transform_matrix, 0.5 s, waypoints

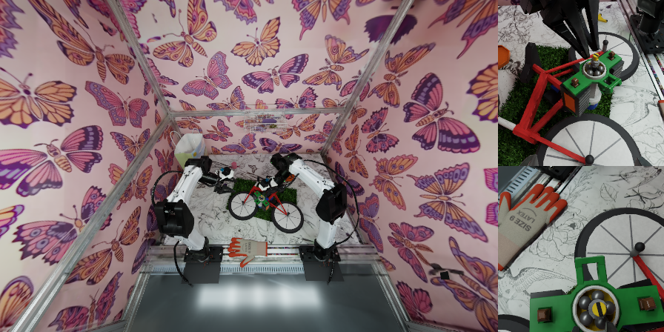R 245 -27 211, -39 60 -70, 84 55 0, 15. L 268 139 262, -9 -88 -46, -100 10 0, 59. Camera -116 49 883, 64 1 -77, 0 -100 -2
right matrix: -0.384 0.836 -0.393 0.245 0.581 0.549 0.601 -0.027 0.718 0.003 -0.696 0.211; gripper: 0.015
left matrix: -0.042 -0.995 -0.088 0.268 -0.456 0.097 -0.885 0.139 0.889 0.003 -0.458 0.262; gripper: 0.059

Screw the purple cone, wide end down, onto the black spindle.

right matrix: -0.212 0.910 -0.355 0.264 0.500 0.414 0.761 -0.033 0.840 -0.016 -0.543 0.238; gripper: 0.016
left matrix: 0.139 -0.990 0.025 0.313 -0.643 -0.110 -0.758 0.168 0.753 0.089 -0.651 0.192
